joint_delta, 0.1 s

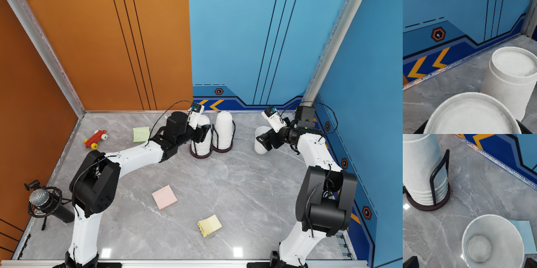R joints -13 100 77 -26 -32 -41, 466 -320 172, 66 39 -65, 59 -80 12, 93. L joints -36 121 89 13 0 0, 508 -60 182, 76 -55 -34, -59 -81 0, 65. Camera -129 -60 878, 64 0 -77, 0 -100 0

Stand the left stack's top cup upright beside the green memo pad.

R516426411618472450501 L501466556417500505490
